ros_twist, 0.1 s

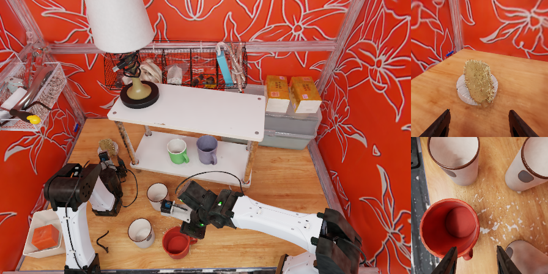R 147 13 125, 10 50 -86, 98 -20 0, 43. L 449 355 51, 92 38 -14, 38 -93 -1, 67. Camera -126 -55 882, 64 0 -76, -1 -100 -1

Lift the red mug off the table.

right_twist: {linear: {x: 0.013, y: 0.040, z: -0.077}, angular: {x: 0.00, y: 0.00, z: 0.00}}
right_gripper: {position: 0.042}
left_twist: {linear: {x: 0.000, y: 0.000, z: 0.000}, angular: {x: 0.00, y: 0.00, z: 0.00}}
left_gripper: {position: 0.067}
